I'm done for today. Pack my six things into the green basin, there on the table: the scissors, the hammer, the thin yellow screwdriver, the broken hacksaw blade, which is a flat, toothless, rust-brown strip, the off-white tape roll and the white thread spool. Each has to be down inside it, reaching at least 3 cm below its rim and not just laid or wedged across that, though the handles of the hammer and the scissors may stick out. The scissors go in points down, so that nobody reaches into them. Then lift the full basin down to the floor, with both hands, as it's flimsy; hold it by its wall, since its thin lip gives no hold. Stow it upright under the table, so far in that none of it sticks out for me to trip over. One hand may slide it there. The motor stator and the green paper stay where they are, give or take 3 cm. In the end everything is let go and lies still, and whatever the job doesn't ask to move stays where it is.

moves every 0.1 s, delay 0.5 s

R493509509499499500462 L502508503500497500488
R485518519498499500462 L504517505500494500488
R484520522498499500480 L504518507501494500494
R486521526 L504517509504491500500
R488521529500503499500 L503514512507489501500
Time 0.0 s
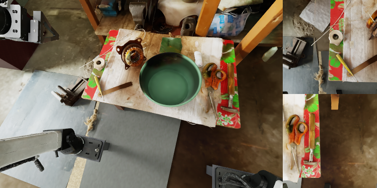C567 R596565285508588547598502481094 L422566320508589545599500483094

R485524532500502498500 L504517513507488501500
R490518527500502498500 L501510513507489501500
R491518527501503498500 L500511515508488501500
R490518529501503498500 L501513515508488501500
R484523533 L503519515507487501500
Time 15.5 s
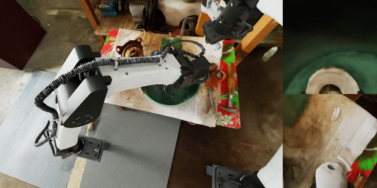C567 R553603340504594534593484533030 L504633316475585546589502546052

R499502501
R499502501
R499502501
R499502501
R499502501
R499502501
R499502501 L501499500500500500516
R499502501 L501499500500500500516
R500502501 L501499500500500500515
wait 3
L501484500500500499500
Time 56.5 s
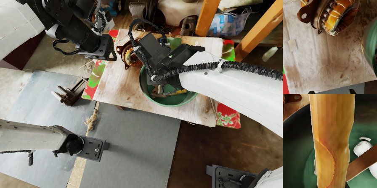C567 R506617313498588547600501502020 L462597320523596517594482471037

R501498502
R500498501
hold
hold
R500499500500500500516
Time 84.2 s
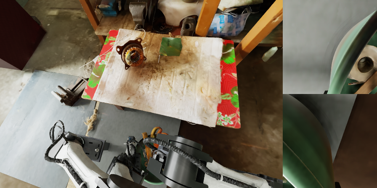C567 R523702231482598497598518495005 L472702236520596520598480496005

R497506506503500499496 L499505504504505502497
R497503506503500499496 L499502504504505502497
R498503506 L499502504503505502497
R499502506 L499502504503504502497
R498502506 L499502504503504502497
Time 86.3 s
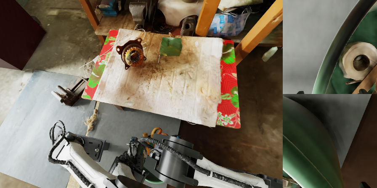C567 R521706233481598500598519495061 L474706236522595520597480489062

R507469498 L492467493500502500500
R505449500 L491448485500505500500
R494436505501500503500 L499437475498507498500
R488439507503499503500 L508453465499510500500
R493446505504499500500 L507472463502511505500
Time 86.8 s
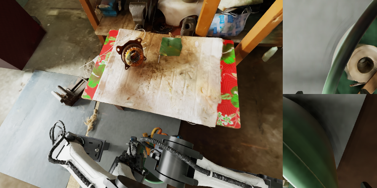C567 R523706232482598500598517496061 L472706237520596522598482489062

R502456502503499495500 L502489466505512509500
R508458500503498492500 L505494464506511509500
R508457500503498492500 L509493462506510508500
R509457499504498492500 L511494461505510508500
R510457501504498492500 L513498462506507508500
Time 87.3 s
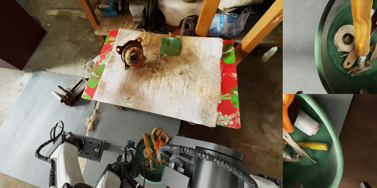C567 R523684233480598502598520497061 L471688228521596520596483478062

R511457503504498492500 L510504468508505508500
R509455505504499493500 L508509470510504509500
R505466505503499495500 L501506483508502507500
R508466506504499494500 L499516493507501505500
R511463508504498494500 L497528500508500503500
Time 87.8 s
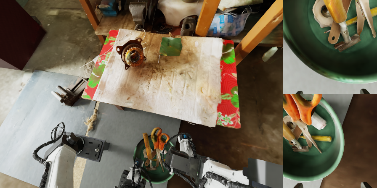C567 R526666233487599506599513501061 L479687209518596522592491463062

R509455511505498496500 L499539498508500502500
R509451514506498497500 L503537501506499500500
R515452516506498496500 L507529505505499498500
R520455516506498495500 L510523509504499497500
R522454517506498495500 L514515513503498496500
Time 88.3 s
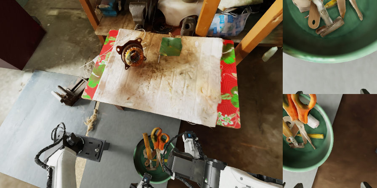C567 R530655234495599509600505503061 L482693202513595529592499460062

R522454517506497495500 L519508518503497495500
R515464514505498496500 L520502513501498495500
R509476508503498498500 L521501517501499495500
R503486504 L520501527504499495500
R499488505 L520501541506499495500
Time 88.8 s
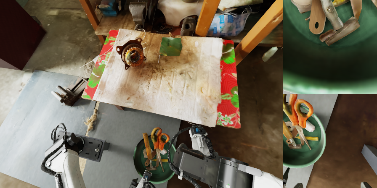C567 R535638240498599516600501506061 L481707207511592538592505461062

R495487506503500504500 L518500552507498496500
R493487507504501504500 L513500555508499497500
R493489506503501504500 L511499554509499497500
R495493504502501503500 L513498551508500496500
R498497502 L515498546507501496500
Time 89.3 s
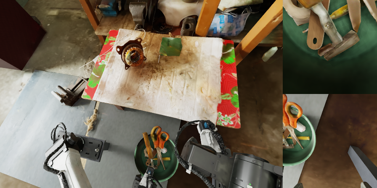C567 R540634241503599516600495509061 L488707212514591538593500464062

R499498501 L515498548508500496500
L516498549508500496500
L515498548508501496500
L515498549508501495500
L515499550509501495500
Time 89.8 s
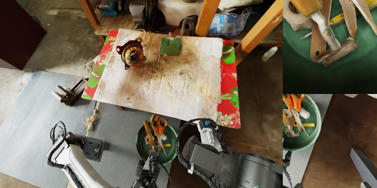C567 R538631243500598519600498508061 L491707231513588545595502468062

L516499548509501495500
L517498549509501495500
L518497549509501495500
L518496548509501495500
L519495549509501494500
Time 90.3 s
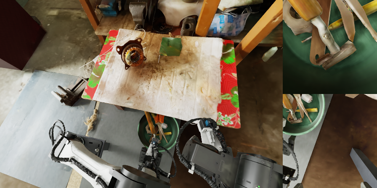C567 R538631243500598519600498508061 L494707248513586550596502471062

L520495550509500494500
L520494549510500494500
L521494550510500494500
L521493552511500494500
L524492551511500493500
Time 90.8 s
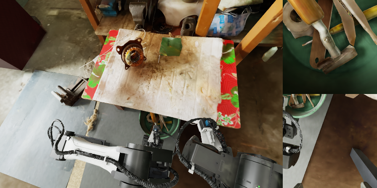C567 R538630243500598519600499508061 L497708265512582555596503474062

L526491553511499492500
L528489553512499491500
L528489550511499491500
L527488546511500491500
L526487533510500491500
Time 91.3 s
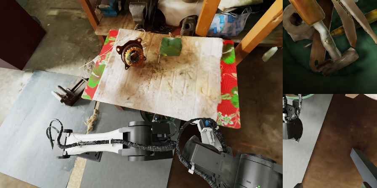C567 R538630243500598519600499508061 L497709281510580560597506476062

L525486523509501491500
L521482502510501490500
L518478486511500489500
L517478485511499489500
L516473477511499489500
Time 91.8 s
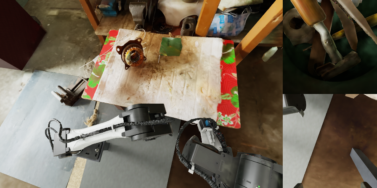C567 R538630243500598519600499508061 L499710296508576564597508478062

L514469477510498488500
L512466477509497488500
L514465479508498488500
L516466485507497489500
L516468490506497490500
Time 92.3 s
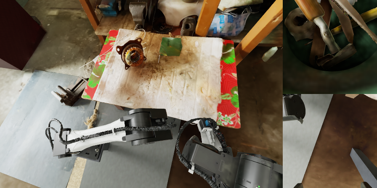C567 R538630243500598519600499508061 L499708289511571570597509476062

L515470492505497491500
L515473492504498491500
L513476493503498492500
L513477493503498493500
L513477493503499493500
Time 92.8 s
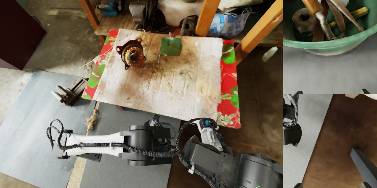C567 R538630243500598519600499508061 L498702282514565575597507476062

L514477493503499493500
L514478494502499492500
L515481496502499493500
L515483497502499493500
L515484498502500493500
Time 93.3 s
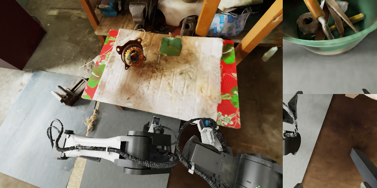C567 R538630243500598519600499508061 L498698279513563577597506478062

L515485498501500493500
L516485498501500493500
L517485498501500493500
L516486498501500494500
L510491499501500496500
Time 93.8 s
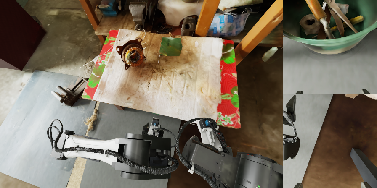C567 R538630243500598519600499508061 L497696278513562578597506479062

L504496500
L500500500
hold
hold
hold
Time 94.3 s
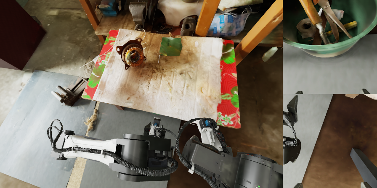C567 R538630243500598519600499508061 L501692277516560578598502478062

hold
hold
hold
hold
hold
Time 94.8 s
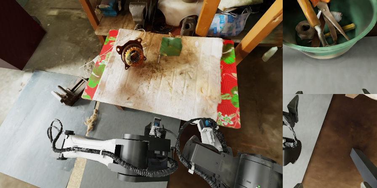C567 R538630243500598519600499508061 L501692277516560578598501479062

hold
hold
hold
hold
hold
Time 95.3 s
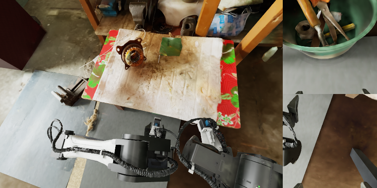C567 R538630243500598519600499508061 L501692277516560578598501479062

done
